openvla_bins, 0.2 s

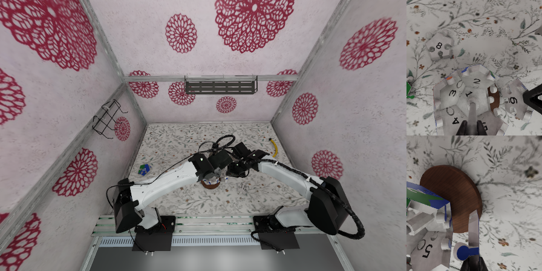R 143 225 717, -43 55 71, 89 36 27, 8. L 45 162 652, 14 15 98, 97 19 -17, 10. Camera 799, 0 -64 -77

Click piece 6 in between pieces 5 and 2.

125 128 130 129 128 130 0 128 128 128 128 128 128 0
